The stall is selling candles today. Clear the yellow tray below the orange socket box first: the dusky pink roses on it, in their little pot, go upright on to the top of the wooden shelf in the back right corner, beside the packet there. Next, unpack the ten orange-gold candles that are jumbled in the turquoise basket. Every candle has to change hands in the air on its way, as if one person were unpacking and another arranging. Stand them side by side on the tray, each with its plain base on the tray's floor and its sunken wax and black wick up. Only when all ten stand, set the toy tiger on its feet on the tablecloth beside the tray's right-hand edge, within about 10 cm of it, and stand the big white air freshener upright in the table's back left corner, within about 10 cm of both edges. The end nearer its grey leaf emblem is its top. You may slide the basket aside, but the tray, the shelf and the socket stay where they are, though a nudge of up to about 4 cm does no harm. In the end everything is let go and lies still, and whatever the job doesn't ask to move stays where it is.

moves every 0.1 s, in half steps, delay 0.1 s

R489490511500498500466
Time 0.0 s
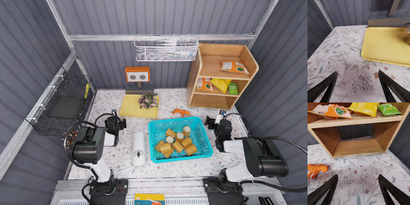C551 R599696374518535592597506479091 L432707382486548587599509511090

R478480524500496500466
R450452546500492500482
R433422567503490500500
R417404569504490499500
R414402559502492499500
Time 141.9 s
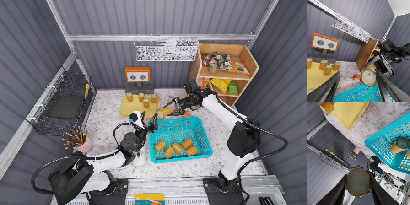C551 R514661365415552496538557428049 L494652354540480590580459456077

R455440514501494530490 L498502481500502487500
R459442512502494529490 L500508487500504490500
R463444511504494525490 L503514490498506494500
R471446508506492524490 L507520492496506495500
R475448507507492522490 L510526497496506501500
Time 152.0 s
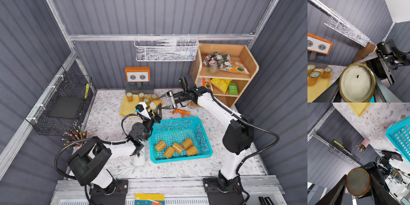C551 R504651369407535493529562427061 L502648367539476589576453454050

R502508506 L500494497
R502514509499506496500 L501492494
R503518510498506494500 L501492494
R503518510498506494500 L501492494
R501520512499508493500 L501492494
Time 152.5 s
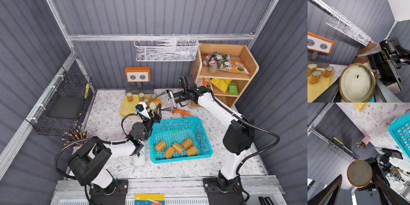C551 R504648368406533491529563428072 L501649368539477589576454455050

R517516512499508493500 L501492494
R531510514498508491500 L501492494
R554504514501506492500 L497496482
R572500518503506490500 L489502470
R563516509516502485500 L488512497497496510490
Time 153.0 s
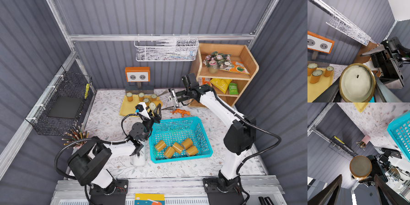C551 R508646368406532492528564429072 L501650367539478590577454456050

R546534497526496482500 L492510526493492518490
R524550489533490477500 L494510558490490526490
R511558491536488475500 L497516578487490533490
R509560498529494475500 L500522571487492533490
R506562501530494474491 L501544570481496538490
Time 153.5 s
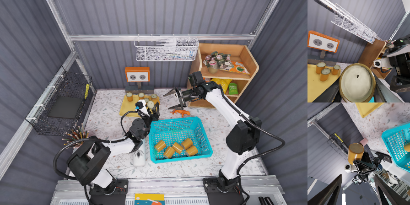C551 R516646367407537493534575444072 L498653374534486593583459463050

R504564499533492474491 L498556570477498538490
R504562499528492474495 L496544564480498533490
R508566497529492472500 L491544563479498534490
R509570495528490471500 L486546564476498534490
R510568497525492473500 L485540559479498532490
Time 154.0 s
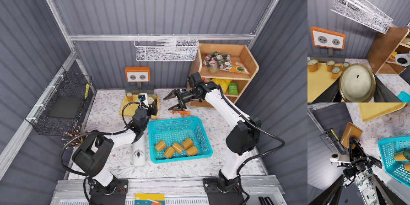C551 R515649366410544494543583464064 L495661387531505595591471472050

R511570494526490472500 L475544560476498531490
R512572493528488471500 L470550559473500531490
R512570493524490472500 L472544552476500528490
R514572492524488472500 L465544553474500528490
R515574491525486470500 L461548548471502528490
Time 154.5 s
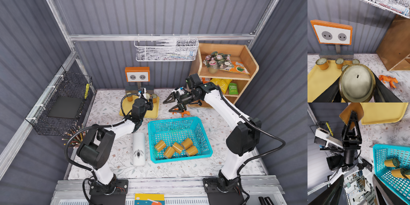C551 R516652365414550494550585483064 L489668398525521594596481479050

R515572491522488470500 L463542544473502524490
R517570489522486470500 L453544541470500523490
R519570488524484469500 L450550536467502526490
R517568489522486470500 L456544532469502522490
R520570487522484470500 L445546527468502520490
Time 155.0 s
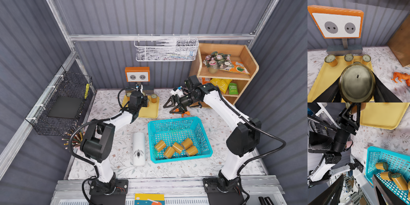C551 R517657362419558495557582507064 L478677408518542589598491484050

R522572486524482469500 L440550521465502520490
R521568488519484470500 L447544516468504517490
R521568488519482470500 L444550516467504516490
R523568487519482470500 L445556515465504514490
R523568487518482471500 L447558516466504511490
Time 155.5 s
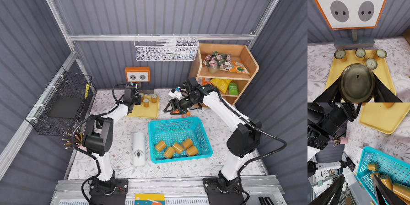C551 R518660360424564494561574528064 L466684413512559580599497487050

R525570483519478470500 L460572521472504509490
R528570481523474467500 L477580526478506507490
R528564484517480469500 L493566521485506507490
R529566482518476468500 L503558523491506505490
R531568481520474467500 L504542528497504502490
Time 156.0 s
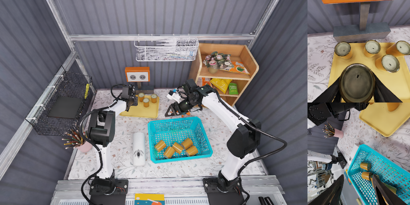C551 R519664358429570494559564549064 L459699417509571570599499488050

R534570476523468464500 L506528534
R536572475525464463500 L504524535
R539570475525462463500 L502508526504504502490
R540568474525460463500 L502496522506504501490
R542568472522460463500 L502486519506504501490
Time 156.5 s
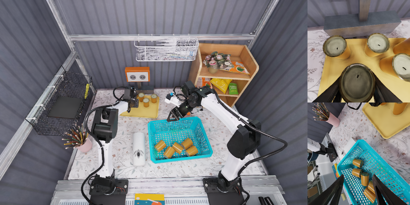C551 R522668355438578493551547572064 L460707420509573568599499487050

R544568471522458463500 L502484519506504501490
R546566472520458464500 L501486517506502501490
R549566472519456462500 L499488516
R549564472517456464500 L500490513
R549562472517456464500 L500490513
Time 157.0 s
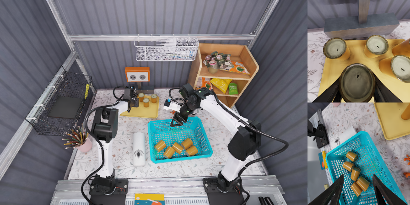C551 R525672351448585492532529590064 L460707421510572568599499487050

R551560468516454462500 L500490513
R552558470515454463500 L500490513
R552556470513454462500 L500490513
R555558470511454461500 L500490513
R557556469511452461500 L500490513
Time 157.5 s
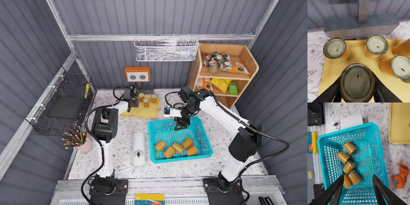C551 R529675348458590491506512599064 L460707421510572568599499487050

R558556467509452463500 L500490513
R560552466508450461500 L499492511
R560550466508450461500 L499498508
R561548468505450461500 L498502504
R563548467505450461500 L498504501
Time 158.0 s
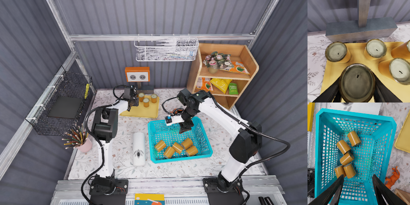C551 R533678345469595490475502597064 L460705422510571570599499487050

R564550468502450460500
R564552465499450460500
R558562467492462461500
R555568470488474461500
R549570472486484463500
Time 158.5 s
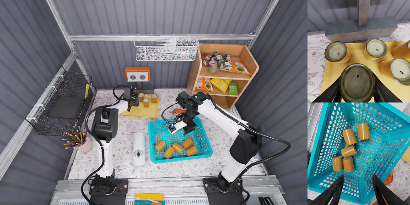C551 R537681342480597489449499586064 L460705422510571570599500486050

R546570474485490464500
R543568477484494467500
R541568481484498467500
R539570482484500467500
R538572481483500465500
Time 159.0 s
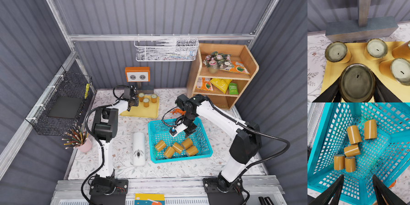C551 R538684340484598487444502582064 L460705422510571570599500486050

R538572481483500465500
R538566481484500467500
R539558482485500468500
R539552482487500470500
R539550482487502470500
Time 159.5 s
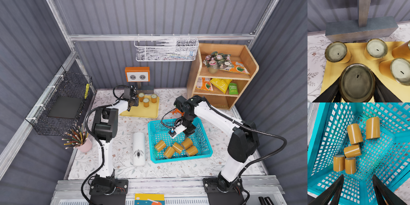C551 R538687340486598485443505582064 L460705422510571570599500486050

R539550482487502470500
R539550482487502470500
R539550482487502470500
R539550482487502470500
R535544483489502473500
R527524489492502481500
R518506494499500488500
R512500496498500491500
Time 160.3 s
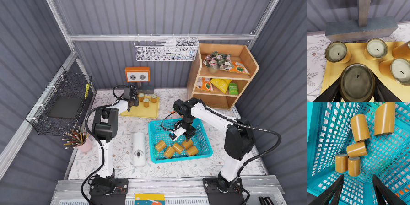C551 R542693338495598479444514581064 L460705422510571570599500486050

R512500496499500493500
R509500495499500493500
R509500495498500494500
R509500495498502494500
R509500495498502494500
R510500497498502494500
R509500495498502494500
R509500495498500494500
R509500495498500494500
R509500495
R510500497
R510500497498502494500
R508500497
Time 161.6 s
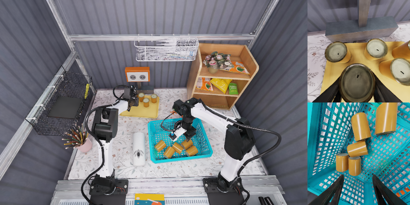C551 R542693338497598479444515581064 L460705422510571570599500486050

R506500498
R506500498
R509516498 L501512504
R512530496 L501522512
R514558492 L502530516
R515578493500500500500 L502532516
R510560503 L501518512
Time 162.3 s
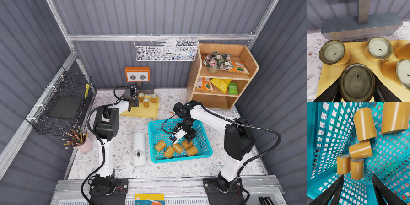C551 R544699335499597476445519581064 L460709423510572568599500486050

R503552510505502504500 L503508513
R498550514508500504500 L501508512
R502554506505500504500 L500508510
R502554503 L501508504
R501542507 L500510500500500500514
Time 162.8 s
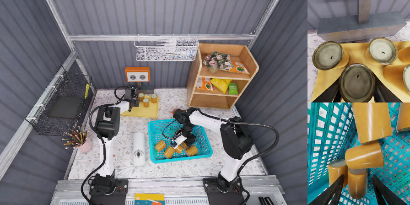C551 R545710333499597476444519581064 L461711426510571570599500486050

R502536506 L499508498500500500511
R502524503 L499508498500500500510
R504514502 L499512496
R504508502500500500460 L498514494
R504506502500500500460 L498516491
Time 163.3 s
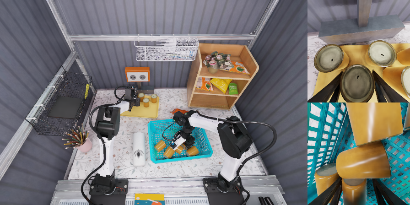C551 R545715334498598478444517581056 L461710427510569571599500486061

R504506505500500500460 L498516491
R504504502500500500460 L498516491
R504504502500500500460 L498518491494500502500
R504504502 L497506482494500502500
R504504502 L496492475494500502500
R504490502 L493474462494500502500
R504474502 L491454449493500501500
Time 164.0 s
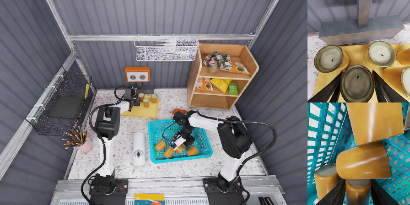C551 R545715334498598478444517581049 L461710427510569571599500486061

R502448503 L490420432497504502500
R502420503 L492392425501508502500
R499384508 L495380422509516505517
R499360506504504502490 L498384423516522508518
R486356505505516506490 L502406425519528511509
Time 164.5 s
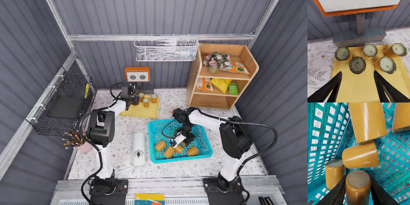C551 R544706335498597477444518581049 L460692418513565575598501482073

R477366503504528512490 L506420432521532514500
R462404504499540516490 L509422440527534515500
R452434510498546520490 L510420441531534517500
R462456507498536517490 L508440455523526513500
R453462514498538520490 L510436457525526513500
